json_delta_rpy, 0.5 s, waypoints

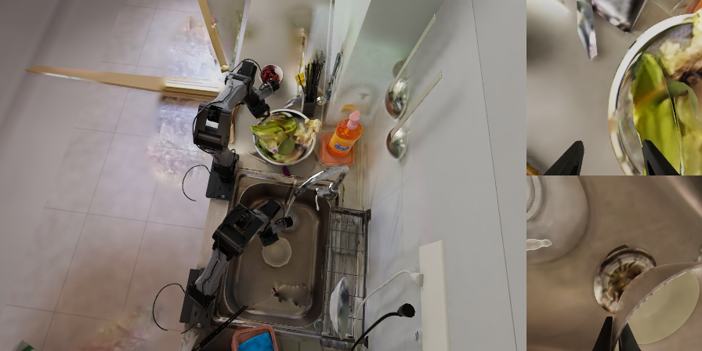R 211 26 84, 32 -17 -93, 48 -82 32, 6. L 112 502 318, 45 16 -88, 57 -81 15, 56. Camera 203 -189 1428, -5 35 -94, 99 14 0

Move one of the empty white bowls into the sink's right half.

{"right": {"position": {"x": -38.0, "y": -113.0, "z": -4.7}, "rotation": {"roll": 0.3, "pitch": -0.1, "yaw": -21.9}, "grip": 0.00}, "left": {"position": {"x": -0.1, "y": 0.1, "z": 0.1}, "rotation": {"roll": 0.1, "pitch": 0.0, "yaw": 0.1}, "grip": 0.62}}
